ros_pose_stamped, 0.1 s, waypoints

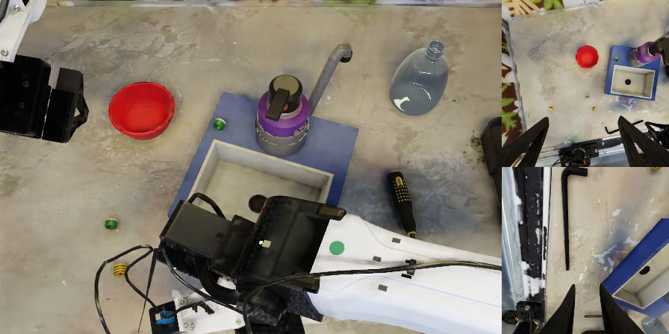R 132 -9 105, 6 5 -100, 97 24 7, 32. L 296 219 289, 43 -9 -90, -20 -98 0, 94. Camera 4 0 696, 48 0 -88, 0 -100 0
right_pose: {position: {x: 0.1324, y: -0.0088, z: 0.1049}, orientation: {x: 0.614, y: 0.789, z: 0.038, w: 0.006}}
right_gripper: {position: 0.0318}
left_pose: {position: {x: 0.2960, y: 0.2194, z: 0.2885}, orientation: {x: 0.970, y: -0.099, z: 0.222, w: 0.022}}
left_gripper: {position: 0.0944}

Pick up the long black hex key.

right_pose: {position: {x: 0.1041, y: -0.0079, z: 0.0811}, orientation: {x: 0.640, y: 0.768, z: 0.008, w: -0.001}}
right_gripper: {position: 0.0316}
left_pose: {position: {x: 0.2958, y: 0.2200, z: 0.2878}, orientation: {x: 0.970, y: -0.098, z: 0.222, w: 0.021}}
